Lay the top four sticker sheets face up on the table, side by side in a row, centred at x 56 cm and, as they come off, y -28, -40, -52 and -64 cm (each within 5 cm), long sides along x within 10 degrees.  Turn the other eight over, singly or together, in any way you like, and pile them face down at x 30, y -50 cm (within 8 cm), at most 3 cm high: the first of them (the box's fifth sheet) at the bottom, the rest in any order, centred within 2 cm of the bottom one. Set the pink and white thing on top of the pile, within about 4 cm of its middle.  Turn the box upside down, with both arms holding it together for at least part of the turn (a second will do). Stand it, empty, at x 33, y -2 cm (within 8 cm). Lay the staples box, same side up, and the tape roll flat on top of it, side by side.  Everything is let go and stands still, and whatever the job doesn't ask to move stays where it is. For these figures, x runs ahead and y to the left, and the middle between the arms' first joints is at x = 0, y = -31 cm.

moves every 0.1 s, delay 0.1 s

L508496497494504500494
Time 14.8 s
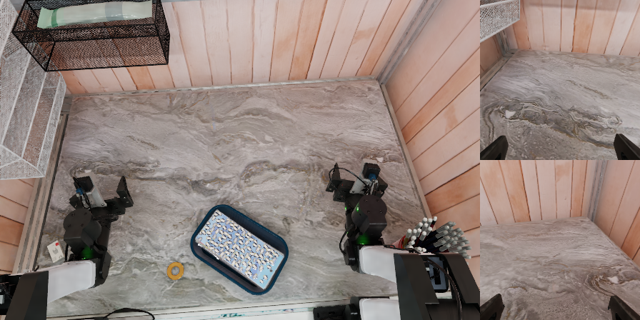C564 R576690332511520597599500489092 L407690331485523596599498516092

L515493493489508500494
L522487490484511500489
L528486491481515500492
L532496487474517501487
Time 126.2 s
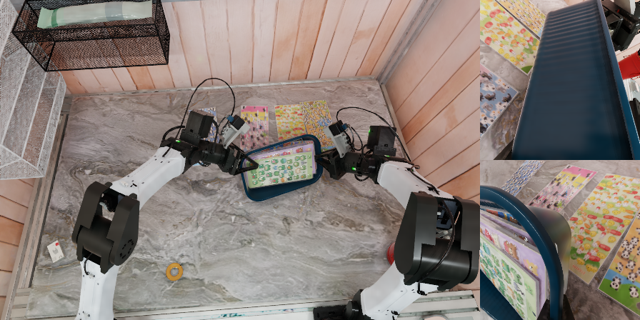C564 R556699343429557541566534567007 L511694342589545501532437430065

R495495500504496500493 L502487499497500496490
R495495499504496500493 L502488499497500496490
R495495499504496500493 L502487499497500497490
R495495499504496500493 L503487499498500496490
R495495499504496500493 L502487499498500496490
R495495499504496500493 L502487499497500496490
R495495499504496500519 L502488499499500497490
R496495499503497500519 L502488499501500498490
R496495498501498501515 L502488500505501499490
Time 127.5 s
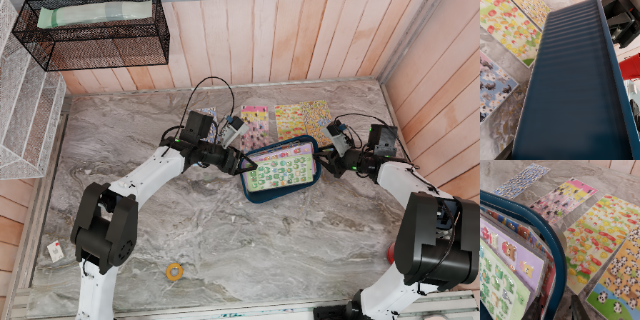C564 R558697346429555544562518577025 L510694341588548501537434434065

R513480465482517516500 L505488504514504497490
R497491463477526524495 L505488504513504497490
R486502465472534531495 L505489504512504497490
R481505472471540535494 L505489504512504497490
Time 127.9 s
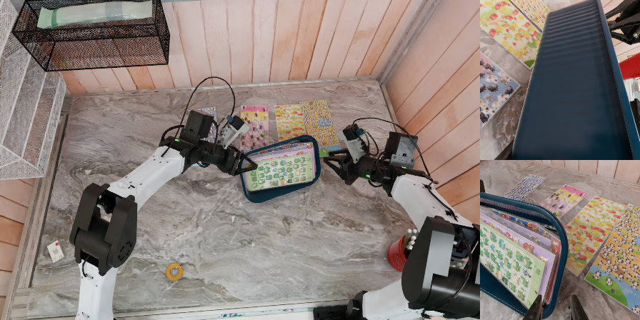C564 R561691338431551551569524568022 L510694341587549501537436432064

R483503481472544536500 L505489504511504497490
R487500487474548535494 L505489504511504496490
R491500489474551536500 L505489504511504497490
R492501488474553536494 L505489504511504496490
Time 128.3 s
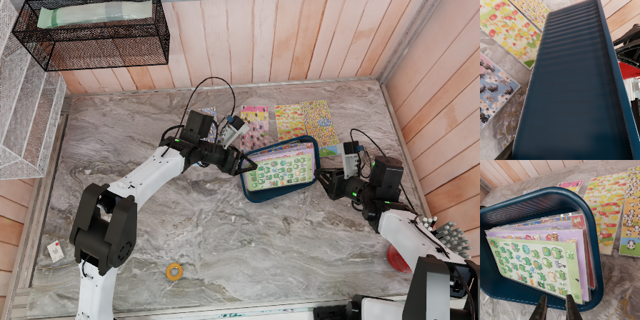C564 R552692328437546563576551539015 L510694341587549501537437432064

R494503488475554537500 L505489504511503496490
R497505487475555537500 L505489504511503497490
R500508487475556537500 L505489504511503496490
R503510486475557536500 L505489504511503496490
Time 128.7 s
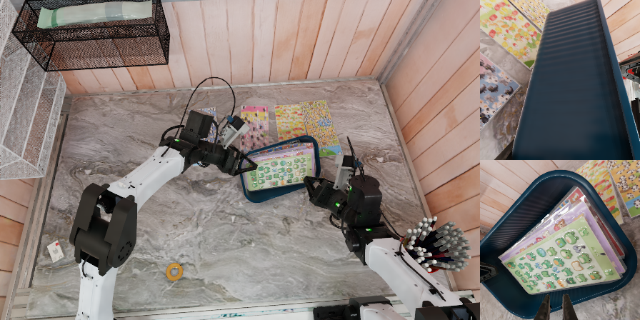C564 R542689323451544576569572503011 L510694341587549502537437432064

R505513484475557536500 L505489504510503496490
R507519482474557534495 L505489504510503496490
R509524481474557532495 L505489504510504496490
R508531493478548525493 L505489504510503496490
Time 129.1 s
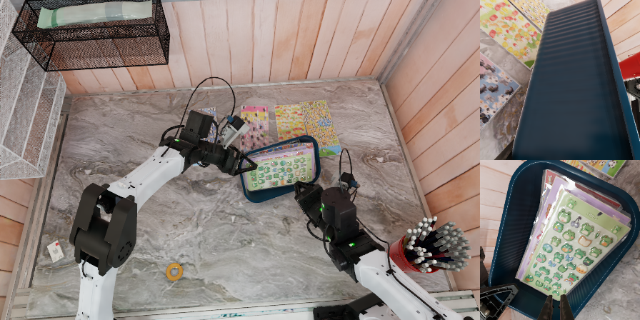C564 R534687320469547583543585468004 L510694341587549502537437431064

R507533506484539518500 L506489504510504496490
R512530508488530512500 L505489504510504496490
R512516504493522509500 L505489504510503496490
R511500504498518508500 L505489504510503496490
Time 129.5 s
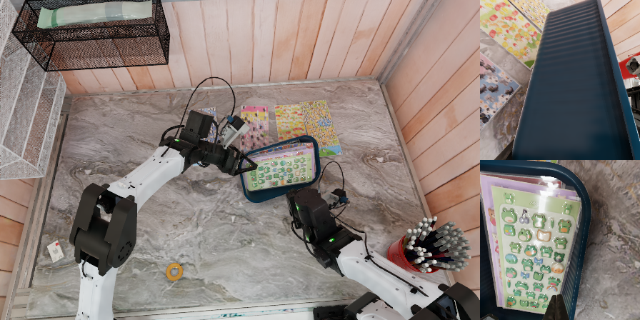C564 R532696321485558580523581446000 L510694341587549502537437431064

R510498503499515507500 L505489504510503496490
R509500501498514506500 L505489504510504496490
R509502500497513506500 L505489504510504496490
R509503499496512505500 L505489504510503496490
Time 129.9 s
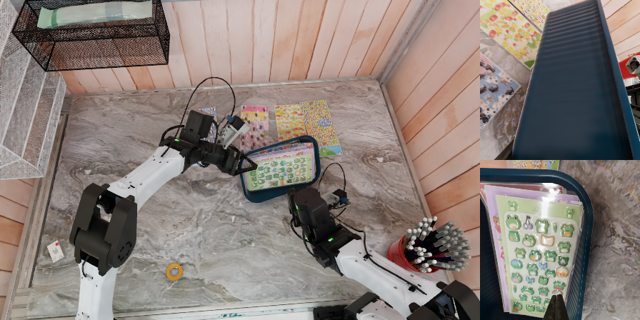C564 R533695322487556582519583447000 L510694341587549502537437431064

R509503499496512505500 L505489504510503496490
R509504499496512505500 L505489504509503496490
R509504499496512505500 L505489504509503496490
R509503499496512505500 L505489504509503496490
R509504498496512505500 L505489504509503496490
R509504498495512505500 L505489504509503496490
R509504498495512505500 L505489503509503497490
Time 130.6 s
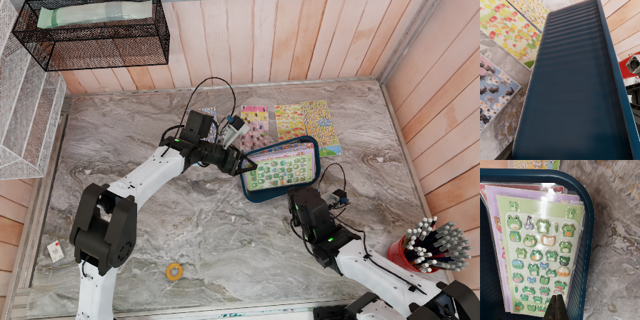C564 R533695322487555582519583447000 L510694341587549502536438430064

R509504498496511505500 L505490503507502497490
R509504498495511504500 L504493501505502498490
R509504498495511504500 L503495501503501498490
R509505498495511504500 L501497501
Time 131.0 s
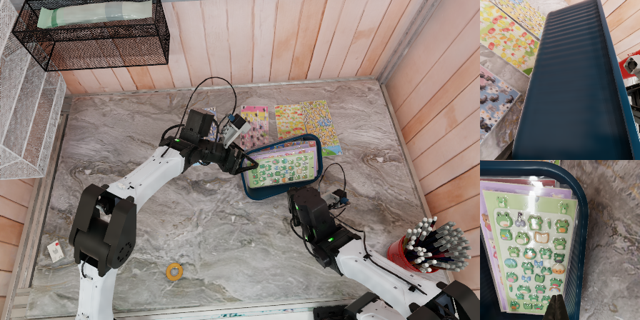C564 R532695322487555582518583447000 L511692342588548503534442426064

R510505498495511504500 L501497501
R510505498495511504500 L501498500
R510505498495511504500 L501498500
R510505498495511504500 L501498500
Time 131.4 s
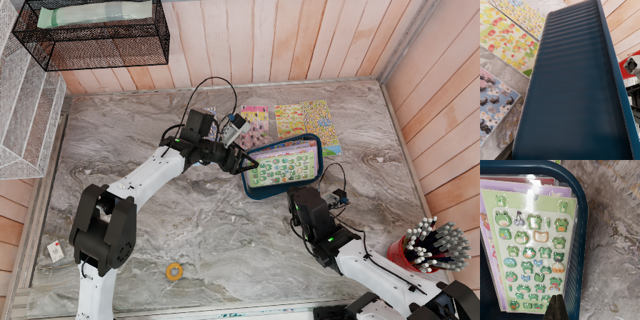C564 R532694322487555582518583448000 L511692342588547503534442426064

R510505498495511504500
R509506497495511504500
R508507496495509504500
R506507496496507503500
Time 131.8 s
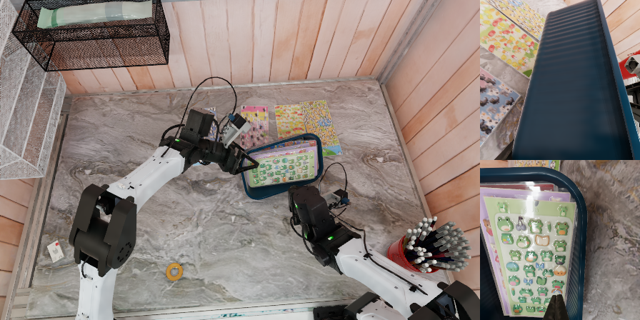C564 R533694323490555583515583446000 L511692342588547503534442425064

R504506496497506503500
R504505497497505503500
R503505497497504503500
R503506497497504503500
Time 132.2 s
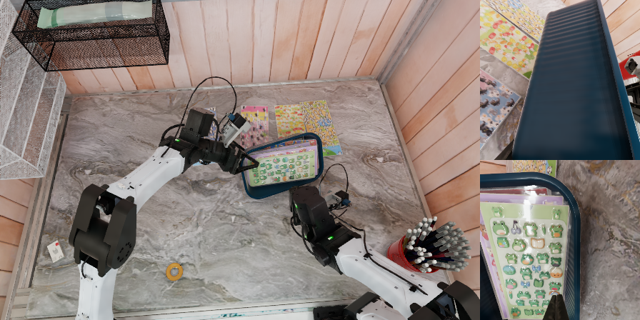C564 R534694323491556582514583445000 L511691342588547504533443425064

R502505497497504503500
R502505497497504503500
R502505497497504503500
R502505497497504503500
R502505497497504503500
R502505497497503503500
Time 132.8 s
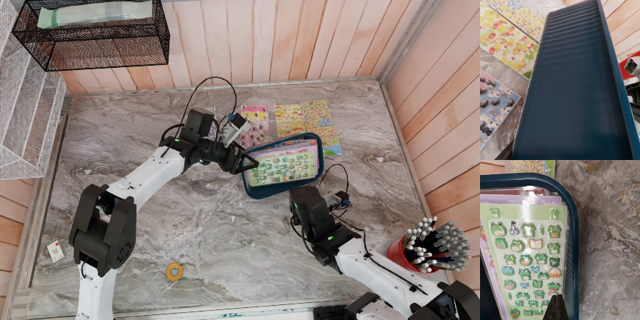C564 R534695323492557582513582445000 L511691342588547504533443425064

R502504498498503502500
R501502499
hold
hold
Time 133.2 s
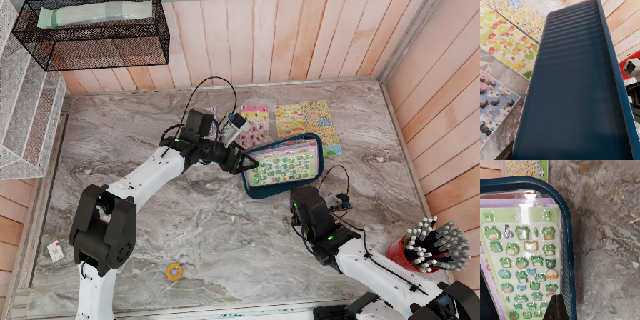C564 R535695322493558581510582443000 L511691342588547504533443425064

hold
hold
R500506510
R500511521
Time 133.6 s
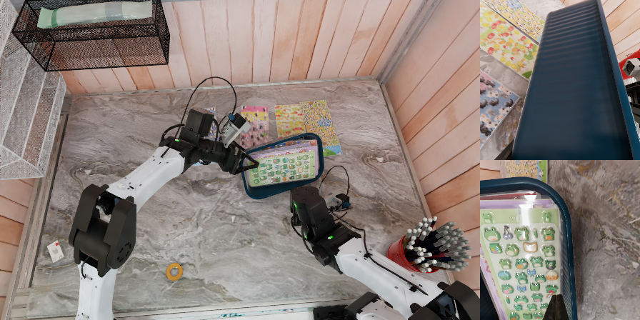C564 R535695322493558581510581443000 L511691342589546504533443425064

R500514530
R498511535503498501500
R495502526504496502500
R493495516505496502500
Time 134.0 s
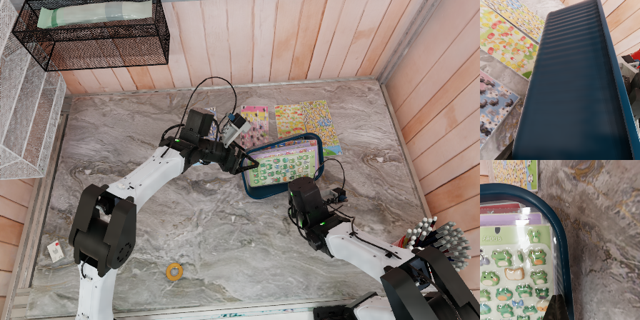C564 R536702330497561579510579439000 L511691342589546503533443425064

R494493509506496502500 L501499499504500502490
R496495507506497502500 L502498499508501503490
R499500507507498501500 L505496498514501506490
R501506505507499501500 L508494497520501507490
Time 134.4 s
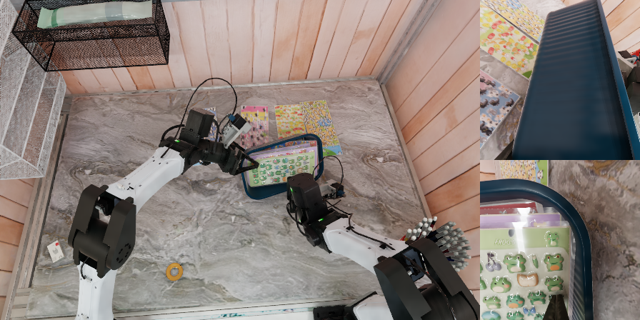C564 R535701333495558582509582443000 L511691342588547504533445423064

R503510504508499500500 L510495495523501509490
R505510504509500500500 L511495494526502509490
R506505505510501500500 L512491494527503508490
R507499506511502500500 L513487494528504508490
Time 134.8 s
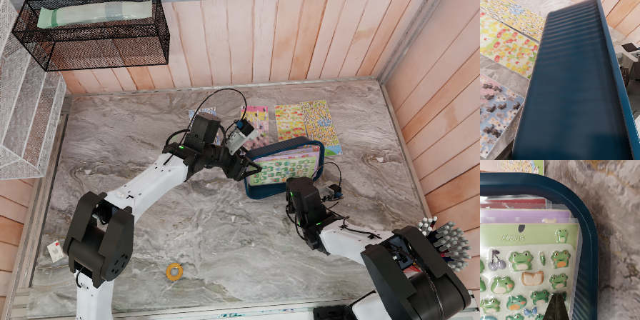C564 R535705333494554584508584447000 L513691340583555513537465414064

R507494507512502500500 L513484493528504507490
R508493508511503499500 L514485492528504507490
R508494507509503499500 L513488491527503507490
R508494506507503499500 L513491490526503506490
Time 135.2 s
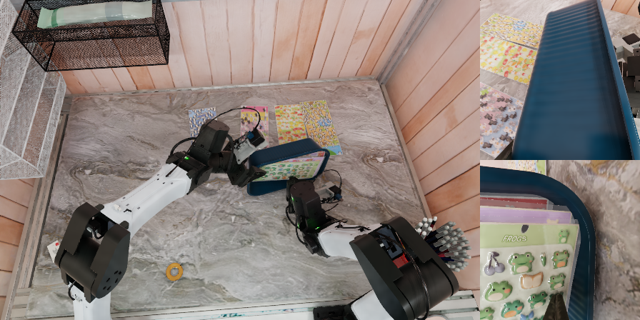C564 R535706335496548588506588453000 L516688338578557525536492407064

R508494505505502499500 L512493490524503506490
R508495505504502499500 L512495490523503505490
R508495505504502499500 L511497492521503505490
R507495505504502499500 L510499493520502504490
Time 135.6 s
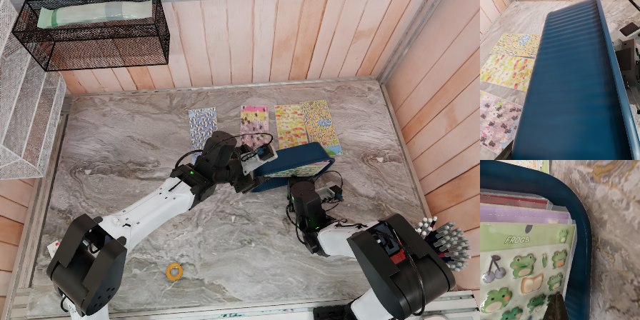C564 R537706336498546589505589454000 L518686335575556535532516407064

R505496503504501500500 L509500490519501504490
R505497500504501500500 L508501488519500504490
R504498498504500500500 L506501488519499505490
R505500496504500500500 L506503488519498505490
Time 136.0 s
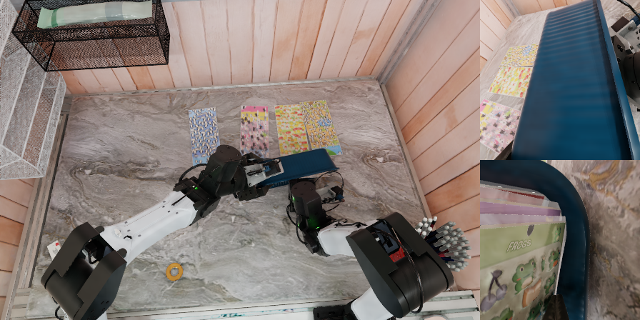C564 R538706336499546589505589454000 L520686331575552542528533410064

R505502494504500500500 L506504489518498505490
R504503494504500500500 L505505491517497504490
R505505489502499500500 L502505496514496504490
R506507484498497500500 L500505499512496504490
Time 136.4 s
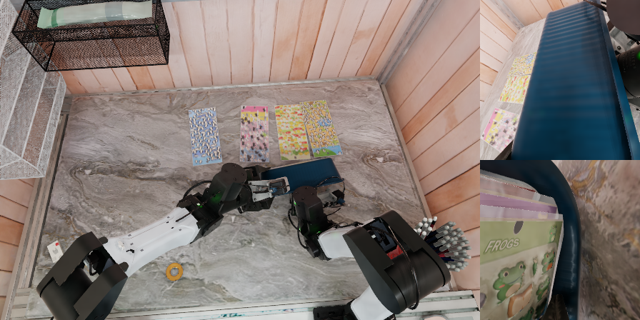C564 R539708334499546589505589454000 L523686326574547548524548416064

R508509477493495500500 L500505501509496503490
R506507473491493501500 L499504503507495503490
R505502470491492501500 L498504504506494503490
R504503466490490500500 L496505505506494503490
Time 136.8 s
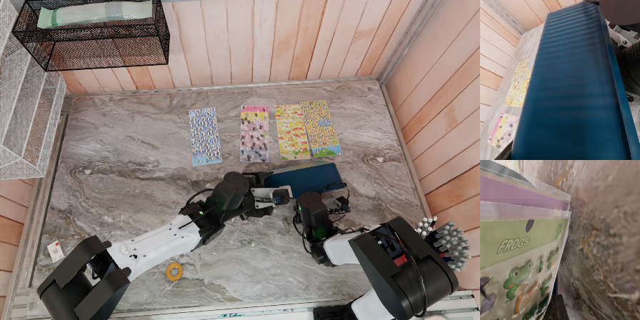C564 R542710328498551586506586449000 L524686323574545550521554419064

R505508462489489499500 L496505505507494503490
R506510461489489499500 L496506504508494503490
R505512460489489498500 L497507502511493503490
R504512459489489498500 L497507500513493504490
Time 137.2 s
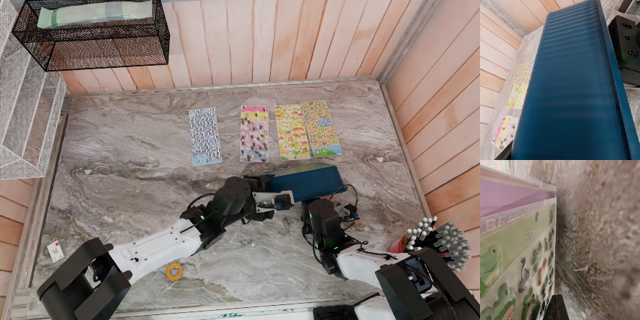C564 R544709319493557582509582444000 L525686322574544551520558421064

R504512459490489498500 L497506498516493504490
R505512460490489498500 L497506497518493505490
R505513461489489498500 L497503498519492505490
R504513462488489498500 L497499499520492505490
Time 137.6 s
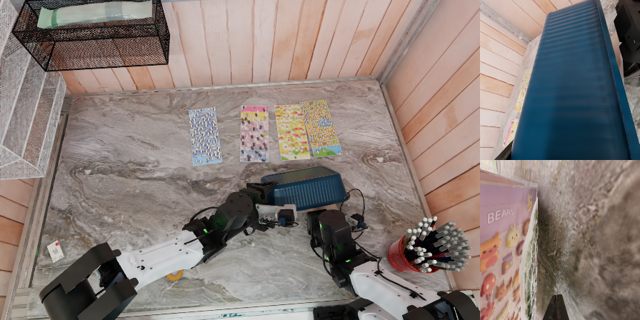C564 R547709310488561578513579440000 L526687318574539555518567428064

R503513464488490498500 L496492500520492505490
R502513464487490497500 L495486501520491504490
R502512469489492498500 L475468510516490503490
R503509475491493498500 L455451518512489501490
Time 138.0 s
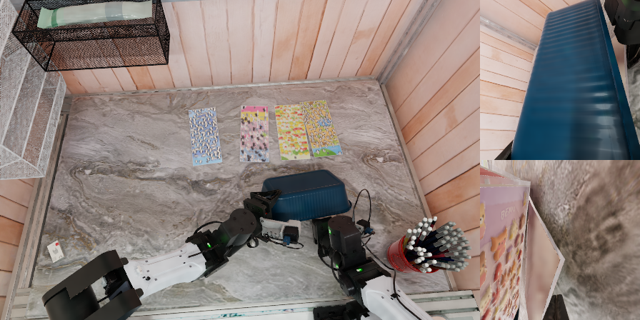C564 R549708303484566573518575436000 L527686312573534560511580440064

R503504481493494498514 L434450520511480505490
R502499485495494498505 L422463520511471511490
R502485490495486491507 L415493513510463519490
R503472496495478485500 L410517511509456526490
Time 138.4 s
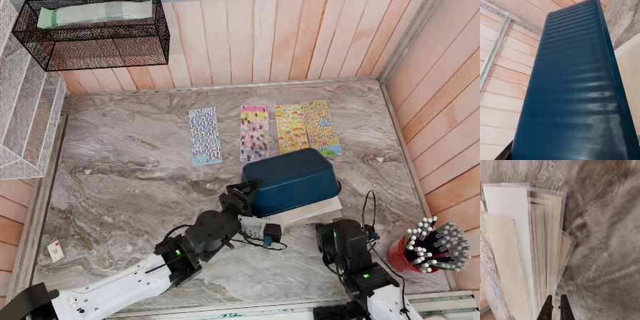C564 R551708298484570569522571433006 L511664313566523571519587454064

R504462499495469478515 L404528508508453528490
R505461496493463473511 L398526508508452527490
R507463491492460469516 L392522507509452523490
R509463489492458468511 L389520506509453520490
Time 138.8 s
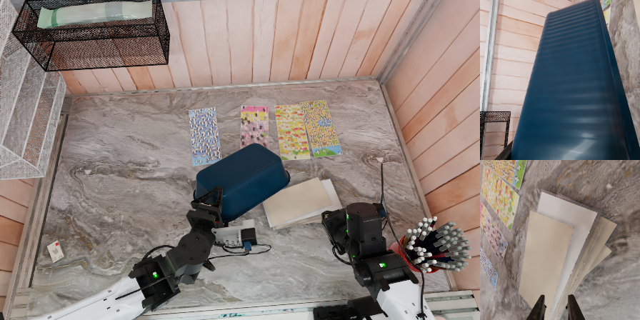C564 R553692301483572567550565443022 L487668311534528590513593466064

R513463487492457467516 L391522503508456517490
R516461487493457466511 L394522501506459516490
R517460488494457467514 L395520500506460514490
R517461488494458468509 L399517498507462513490
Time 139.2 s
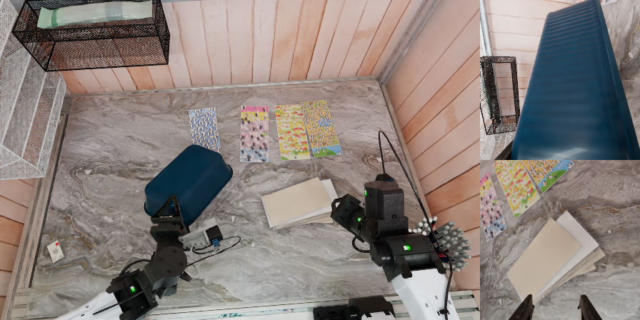C564 R560678301486579560584541466042 L457675309500525597508596475064

R518460489495459469514 L400517496507463512490
R518460490495460469509 L402516494507463512490
R511476490495470478505 L431507495506472509490
R504492490495480487500 L459498496506480506490
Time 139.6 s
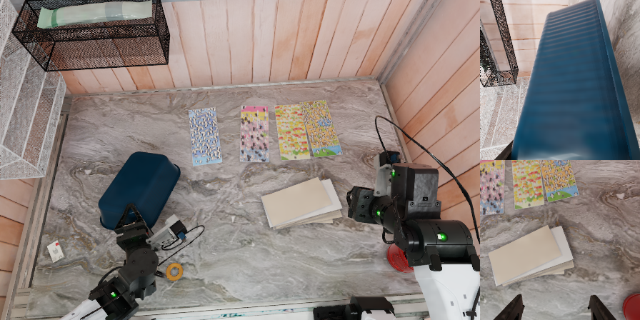C564 R568662301490582556599513498057 L429682306470521593505598479064

R500506490495488494500 L481493498505487503490
R499507493496493498500 L485496498503489503490
R498504496498495499500 L483500496501489504490
R498503497499496500500 L483502496500489505490
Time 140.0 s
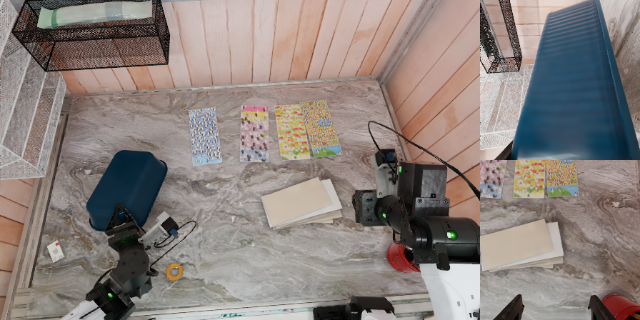C564 R570661299491585552599505509057 L426680307466517593505599484064

R497502498500497501500 L484503496500489505490
R498502498 L484503496500489504490
R497502499 L484504495499489504490
R497502499 L483504495499489505490
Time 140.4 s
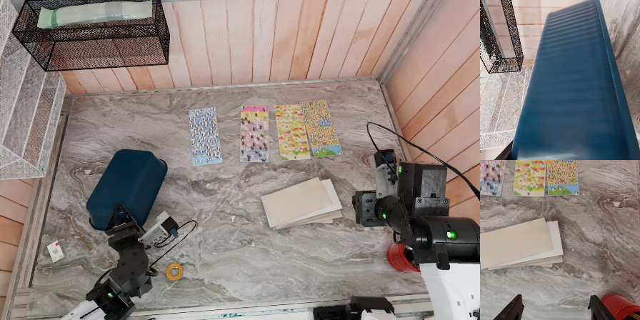C564 R570662299491585551599504510057 L426680307466516593505599485064

R497502499 L483504495499489505490
R497502499 L483504495499488504490
R497502499 L483504495499489504490
R497502498 L483504495499489504490
R498502499 L483504496499489504490
R498502499 L484505496499489505490
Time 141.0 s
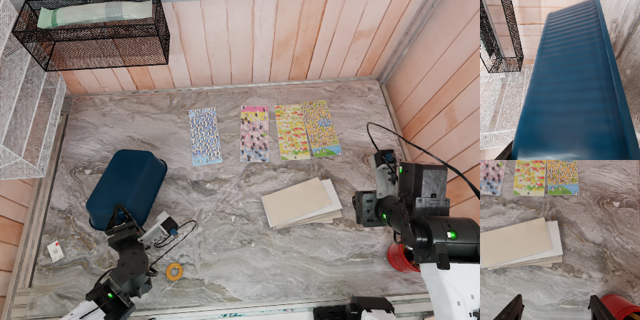C564 R570662299491585551599504511057 L426679307466516593505599485064

R498502499 L484505495499489505490
R497502499 L484505495499489505490
R497502499 L483504496499489504490
R497501499 L483504496499489504490
R498501499 L483504496499489504490
R498501499 L484504495499489505490
R497501499 L484504495499489504490
R497501499 L484504495499489505490
R497501499 L483504496499489505490
R482525494495499501510 L483515496498489504490
R466549488489499501510 L483526496497489504490
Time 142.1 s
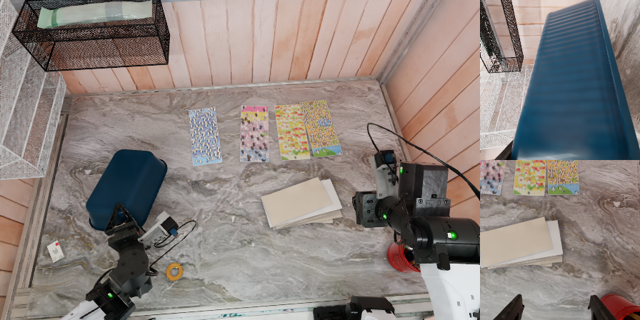C564 R570662298491586551599504511060 L426680307466516593505599485064

R454567484485500500516 L484536495496489503490
R457568486485504499511 L483536495497489501490
R460567490487507499516 L484522496498489498528
R460567492488509499510 L485510498498490496528
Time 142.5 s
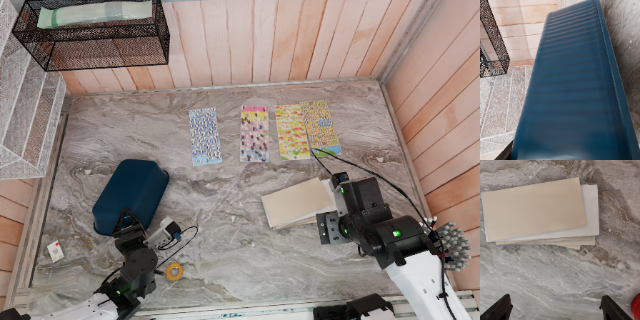C564 R555683290488594532598506520080 L425690306465522591502597478066

R469566499490509499509 L484508498492490496524
R477564506491509499500 L484510499487491497500
R488553514496509500500 L484513499481491497500
R492543517500507501500 L482521497475492499500
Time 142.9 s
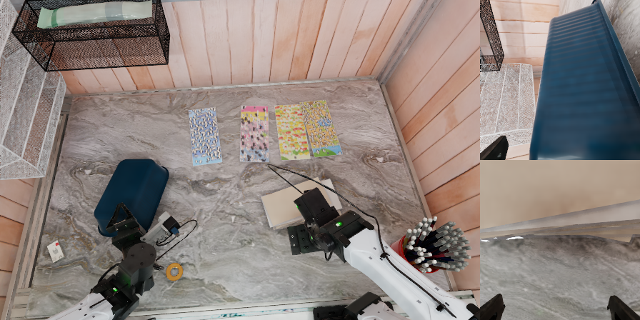C564 R546705286493599515599504516090 L425688308467527590515596477091

R494527517504504502500 L481525494471493500500
R495517517504503502500 L481527493469494500500
R497508522503502502500 L482525490475494502500
R498505526 L484522489482494505500
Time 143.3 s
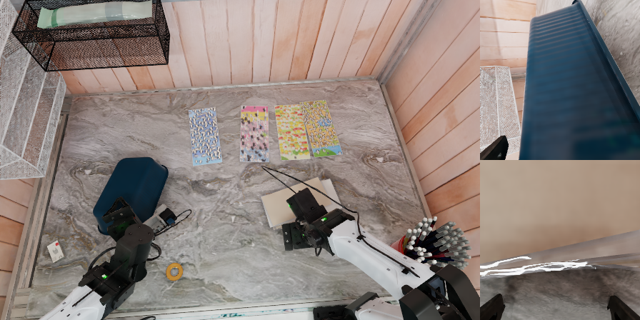C564 R544714290493598516599505513090 L424691310470547583523588459091

R498502531 L488519482486494506500
R498502532 L490513479489493505500
R499502522 L492508477490493505500
R500502512 L494505476491493504500
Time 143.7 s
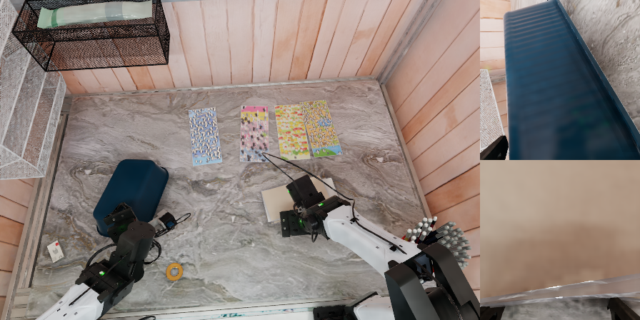C564 R543714299492598517599506511090 L425695305472558577525582448091

R500489498 L492512479493492506500
R500476491 L489520481494491507500
R500462505497499499500 L487525481496491509500
R499452522495500499500 L485528480497491510500
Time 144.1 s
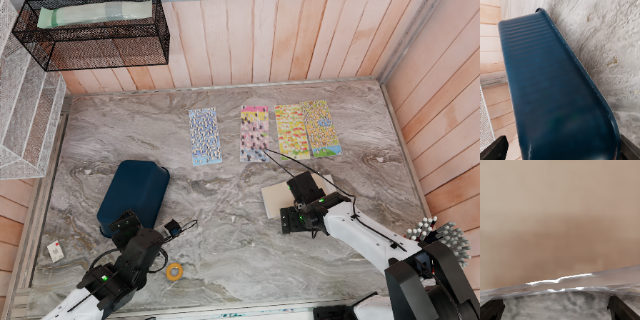C564 R543711300492598517599506511090 L430697301476562574527578444091

R499465543490500499500 L486522473498491511500
R502486548484500498500 L489512469500490511500
R504505543479499497500 L489499468501488508500
R503508538478497497500 L484490469501484508500
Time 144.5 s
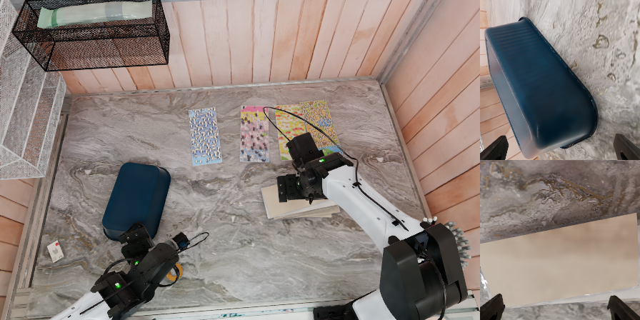C564 R540699319491598516599508509090 L435703293478565572528575440091

R501503534480497498500 L478467481501477503500
R501500531482497499500 L475450489501472498500
R502512521481498499500 L464445492501467495500
R502525512479498498500 L455451489498465493500
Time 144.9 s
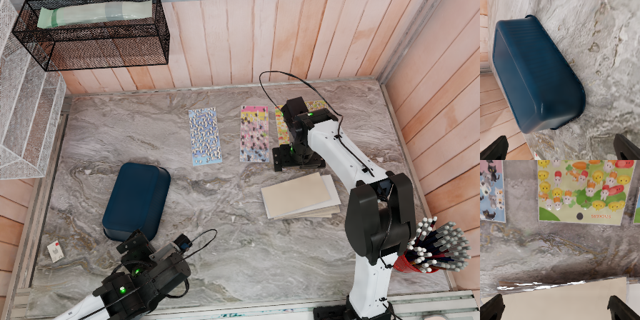C564 R539699338492600504599507509090 L438693288477569569546570446091

R503537497480499498500 L439469484496463493488
R503541487482499498500 L431480480494461492488
R503530477486499499500 L427490478494461491485
R502519478491499499500 L430493478494462490491
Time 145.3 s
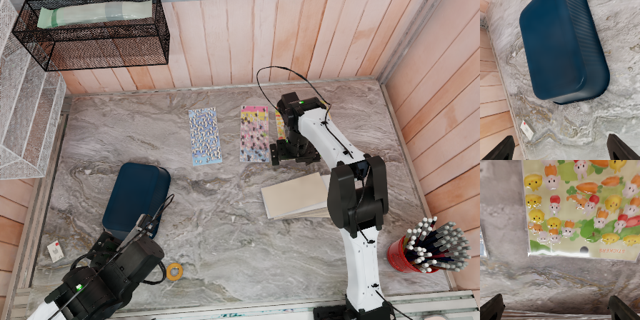C564 R539709342494599490599507509091 L426682285471575560577555469078

R502513476493500500500 L437498481494466491489
R501508479496500500500 L444501483494470491493
R501501482 L451507487493475492493
R501502482 L455512490492479491500
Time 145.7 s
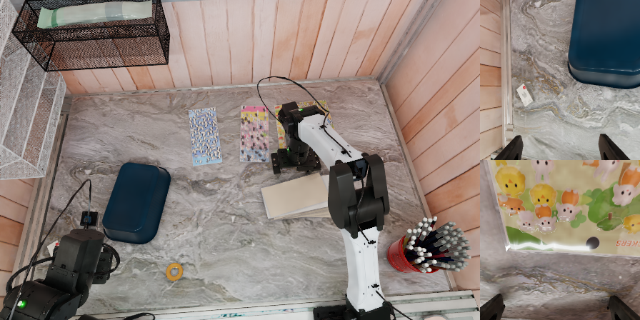C564 R540713336494599485599507509090 L408680280466580549593537504065

R501502478497500500500 L457522496492481490500
R500503475496500499500 L457530499493482489500
R499503470495500499500 L452544503492482486500
R499502466493500499500 L448553505492480483500
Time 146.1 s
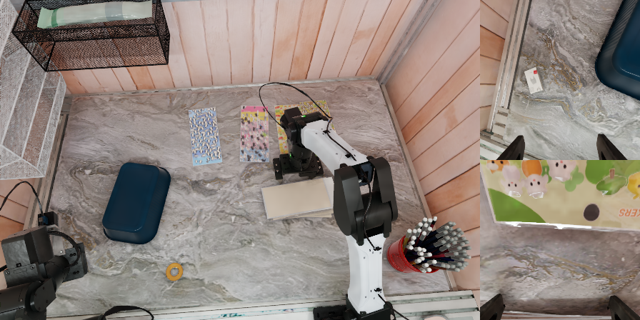C564 R541713332494599485599507509090 L394684278468585541593521529062

R498502473494500499500 L443558508494478481500
R498502481494500499500 L442559510496476480500
R498502487496501499500 L460541507498484487500
R498502488496501499500 L478522503498492494500
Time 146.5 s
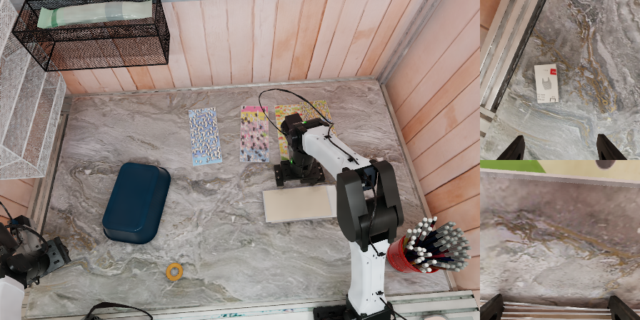C564 R542713327494598484599507509090 L378702279480593530585502552062

R498493494497501500500 L490506500498497500500
R498483501499501500500 L494506495495497500500
R498461498511500500500 L495508491493497500500
R499441494524501500500 L495509488492497500500
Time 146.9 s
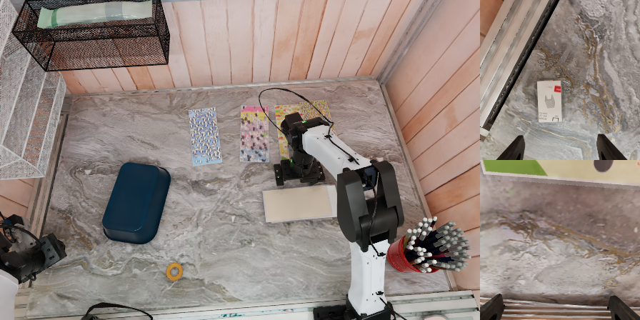C564 R542711328494599485599508509091 L375703283481592535584497554062

R508426480531501500495 L496509487491496500500
R516418480536501501495 L496510487491496499500
R530428475532502500488 L496510486491496499500
R541441468526503499490 L496510486490496499500
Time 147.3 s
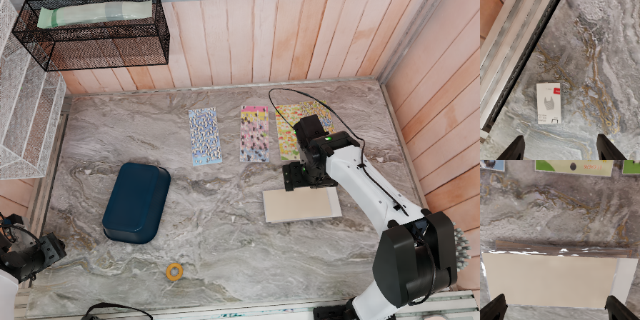C564 R544690319490598515599509513084 L375703284481591536584497554062

R548449462521503498485 L496510486490496500500
R550450459519501497490 L496510486490496500500
R548449455518500497486 L495510486490496500500
R547450451516498497490 L495510485490496500500
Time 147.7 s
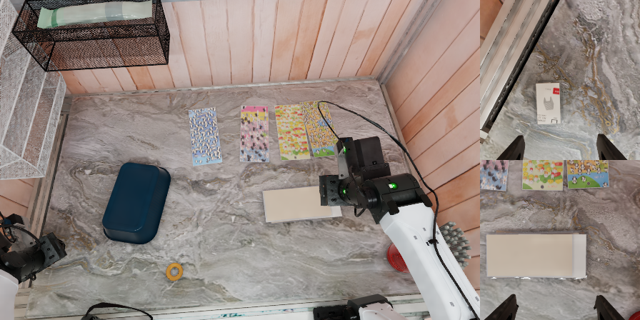C564 R560671308490590542599507509065 L375703284481591536584496554062

R528471464508496498495 L495510485490496500500
R509492479501494499500 L495510486490496500500
R494505493496492500500 L495510486490496500500
R494507499496495501500 L495510486490496500500
